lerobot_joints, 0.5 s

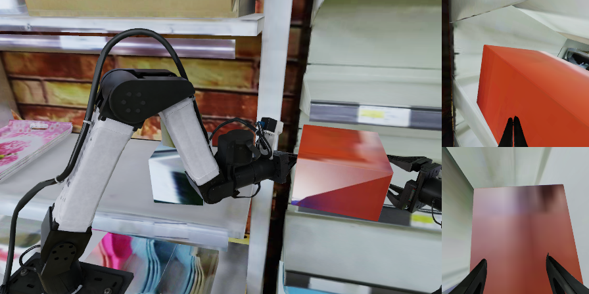R joints -22 107 22 80 -66 88, 354 -286 72, 71 70 -3, -4 0 -100, 63. L joints -47 122 51 69 -1 -17, 368 -83 72, 69 -72 -2, -69 -67 28, 0. Camera -269 -45 413, 87 21 -45, 23 -97 0
{"right_j1.pos": -22.1, "right_j2.pos": 106.7, "right_j3.pos": 22.0, "right_j4.pos": 79.8, "right_j5.pos": -66.5, "right_j6.pos": 87.5, "right_grip.pos": 68, "left_j1.pos": -47.1, "left_j2.pos": 121.8, "left_j3.pos": 50.5, "left_j4.pos": 69.2, "left_j5.pos": -0.6, "left_j6.pos": -16.8, "left_grip.pos": 0}

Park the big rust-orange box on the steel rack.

{"right_j1.pos": -28.3, "right_j2.pos": 105.7, "right_j3.pos": 23.5, "right_j4.pos": 75.7, "right_j5.pos": -73.2, "right_j6.pos": 84.1, "right_grip.pos": 61, "left_j1.pos": -44.6, "left_j2.pos": 116.0, "left_j3.pos": 43.0, "left_j4.pos": 70.3, "left_j5.pos": 3.0, "left_j6.pos": -17.6, "left_grip.pos": 0}
